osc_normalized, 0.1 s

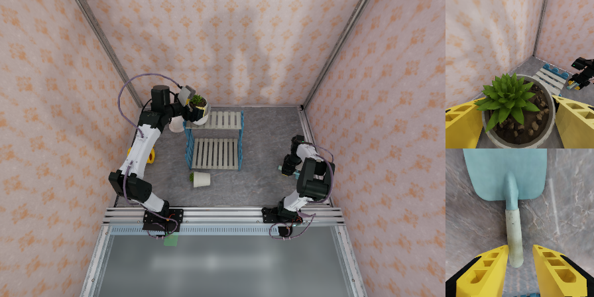R 247 -359 29, -2 4 -100, -93 36 3, 37. L 416 115 374, 60 -70 -38, -74 -67 5, 86. Camera -160 -4 985, 50 0 -87, 0 -100 -1

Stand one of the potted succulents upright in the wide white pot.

[0.001, 0.001, -0.005, -0.001, 0.005, 0.000, 0.22, -0.001, 0.001, -0.006, -0.005, 0.000, 0.000, -0.60]
